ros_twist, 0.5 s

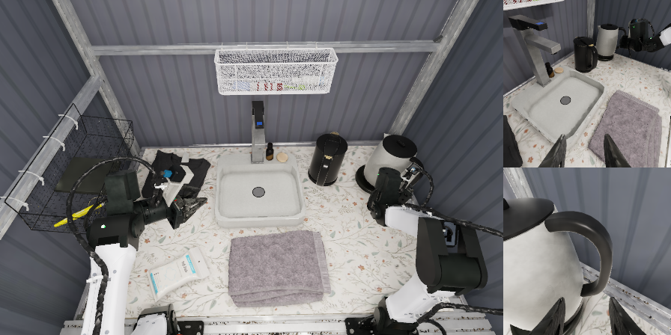R 418 -461 149, 60 -75 -29, -79 -60 -8, 42. L 258 194 323, 53 -77 -35, -82 -57 2, 37. Camera -124 64 888, 64 -1 -77, -2 -100 -1

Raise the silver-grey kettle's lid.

right_twist: {linear: {x: 0.000, y: -0.001, z: 0.001}, angular: {x: 0.00, y: 0.01, z: 0.00}}
right_gripper: {position: 0.040}
left_twist: {linear: {x: 0.000, y: 0.000, z: 0.000}, angular: {x: 0.00, y: 0.00, z: 0.00}}
left_gripper: {position: 0.036}
